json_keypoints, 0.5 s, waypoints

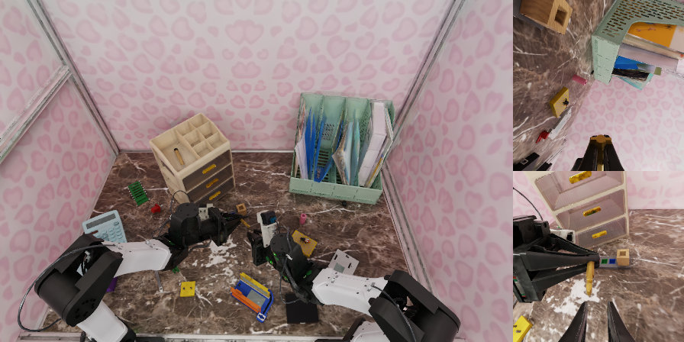R 283 -35 140, 72 58 -38, 51 -82 -28, 23. L 336 13 142, 51 -81 -30, 44 -6 90, 8. Camera -103 -57 912, 63 2 -77, 1 -100 -1
{"right": {"points": [196.4, -104.3, 185.6, 272.3, -17.5, 146.2, 293.9, -52.2, 134.4]}, "left": {"points": [274.4, 109.7, 178.6, 341.8, 12.3, 155.0, 329.4, 13.9, 129.7]}}

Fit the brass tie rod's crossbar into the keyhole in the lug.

{"right": {"points": [210.4, -93.9, 194.9, 287.8, -5.3, 162.9, 310.0, -40.0, 149.7]}, "left": {"points": [274.7, 109.9, 178.8, 340.1, 12.4, 152.1, 331.5, 13.5, 134.1]}}
